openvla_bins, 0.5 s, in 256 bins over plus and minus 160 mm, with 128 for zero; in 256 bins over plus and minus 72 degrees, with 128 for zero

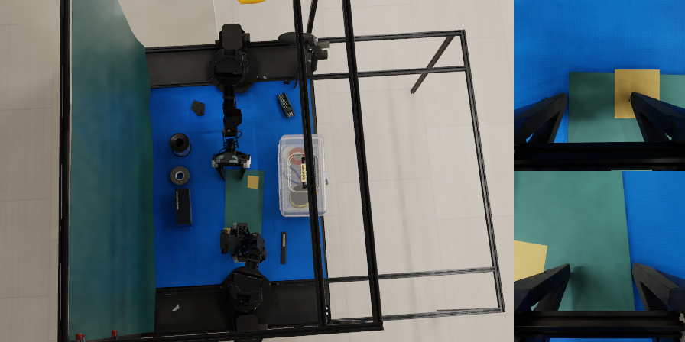R -99 28 2598, 4 88 47, -99 -1 10, 61. L -101 289 2539, -51 15 84, -3 -99 16, 61. Camera 2556, 0 -22 -98

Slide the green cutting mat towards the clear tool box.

123 131 126 126 129 130 254 123 134 126 126 126 128 255
